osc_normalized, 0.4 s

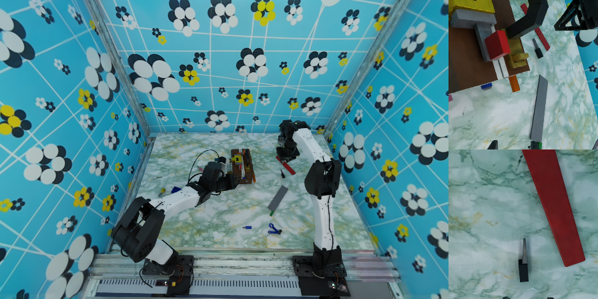R 467 -240 93, 3 -3 -100, 13 -99 4, 25. L 319 21 142, 46 -73 -52, -27 -67 69, 23. Camera -118 69 883, 64 1 -77, 1 -100 -1

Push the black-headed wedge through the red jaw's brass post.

[-0.001, -0.003, -0.066, 0.006, -0.001, -0.001, 0.43, 0.000, 0.000, 0.000, 0.000, 0.000, 0.000, 0.48]
